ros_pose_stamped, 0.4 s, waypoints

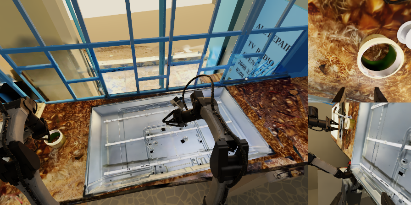R 375 -151 226, 4 90 -44, 21 -44 -88, 47. L 384 472 137, -1 0 -100, 87 50 -1, 38. Camera -43 -66 890, 64 -4 -77, -6 -100 0
right_pose: {position: {x: 0.3751, y: -0.1512, z: 0.2264}, orientation: {x: -0.844, y: -0.078, z: -0.070, w: 0.525}}
right_gripper: {position: 0.0472}
left_pose: {position: {x: 0.3839, y: 0.4721, z: 0.1373}, orientation: {x: -0.501, y: -0.866, z: 0.004, w: 0.004}}
left_gripper: {position: 0.0380}

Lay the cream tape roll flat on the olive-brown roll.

right_pose: {position: {x: 0.3753, y: -0.1510, z: 0.2264}, orientation: {x: -0.847, y: -0.074, z: -0.071, w: 0.521}}
right_gripper: {position: 0.0475}
left_pose: {position: {x: 0.3846, y: 0.4723, z: 0.1354}, orientation: {x: -0.500, y: -0.866, z: 0.004, w: 0.004}}
left_gripper: {position: 0.0376}
